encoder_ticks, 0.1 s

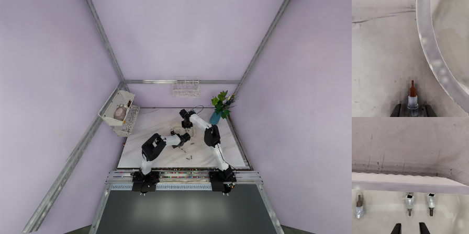R joints 33 138 126 -69 6 29, 433 -43 63, 17 -1 -99, 5 -100 2, 18. L joints -50 112 68 -40 -28 -78, 286 74 14, 41 23 -88, 47 -88 -1, 24. Camera -127 70 919, 63 0 -77, 0 -100 0
2428,3619,3482,1258,2114,2383,18,1476,3326,2820,1589,1728,1165,24

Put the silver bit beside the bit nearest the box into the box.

2432,3597,3528,1201,2115,2387,18,1484,3326,2819,1597,1734,1173,24
